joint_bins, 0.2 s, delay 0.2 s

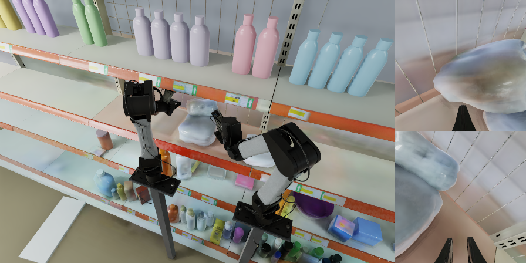R joints 50 82 28 34 27 -25, 307 18 135, 88 36 -30, 47 -70 54, 18. L joints 30 92 38 21 57 27, 383 289 123, 82 -50 -30, -51 -86 1, 0. Camera -435 -141 811, 67 27 -69, 38 -93 0

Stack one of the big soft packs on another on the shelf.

126 150 126 149 123 156 21 128 128 128 129 128 128 0
